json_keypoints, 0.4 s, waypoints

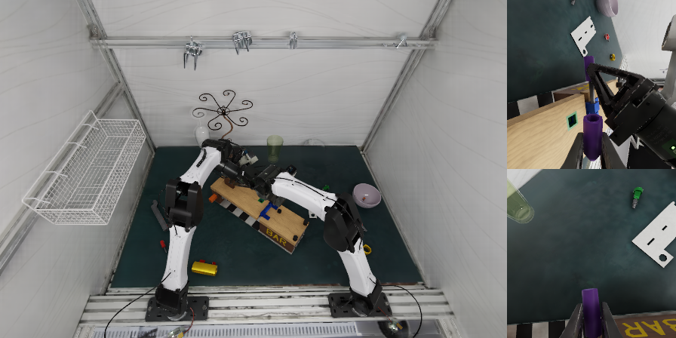R 381 -61 133, 50 -40 -77, -70 -70 -10, 17. L 386 43 170, -27 -82 -50, -43 -36 83, 16. Camera -135 66 887, 64 -2 -76, -2 -100 1
{"right": {"points": [320.5, -13.5, 224.9, 393.6, -48.0, 134.3, 367.7, -74.0, 130.8]}, "left": {"points": [419.0, 141.1, 229.7, 378.7, 36.1, 184.3, 393.9, 49.0, 154.8]}}

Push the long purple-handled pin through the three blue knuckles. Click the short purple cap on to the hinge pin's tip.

{"right": {"points": [322.1, -15.2, 223.4, 389.9, -47.4, 128.3, 366.7, -70.8, 125.5]}, "left": {"points": [418.8, 140.8, 229.2, 381.5, 38.7, 177.4, 390.0, 46.0, 160.8]}}
